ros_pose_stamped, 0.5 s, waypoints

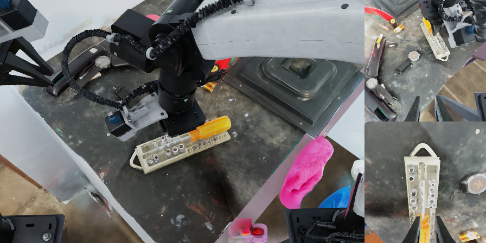R 178 4 87, -2 9 -100, 92 39 1, 20. L 219 208 194, -2 -71 -71, -100 0 2, 19. Camera -85 -1 569, 50 -3 -87, -3 -100 2
right_pose: {position: {x: 0.1780, y: 0.0043, z: 0.0873}, orientation: {x: -0.550, y: -0.834, z: -0.030, w: 0.033}}
right_gripper: {position: 0.0198}
left_pose: {position: {x: 0.2195, y: 0.2083, z: 0.1945}, orientation: {x: 0.654, y: -0.651, z: 0.263, w: 0.279}}
left_gripper: {position: 0.0195}

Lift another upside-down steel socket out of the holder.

right_pose: {position: {x: 0.1856, y: 0.0088, z: 0.0659}, orientation: {x: -0.556, y: -0.831, z: -0.024, w: 0.000}}
right_gripper: {position: 0.0191}
left_pose: {position: {x: 0.2192, y: 0.2087, z: 0.1952}, orientation: {x: 0.655, y: -0.653, z: 0.264, w: 0.274}}
left_gripper: {position: 0.0203}
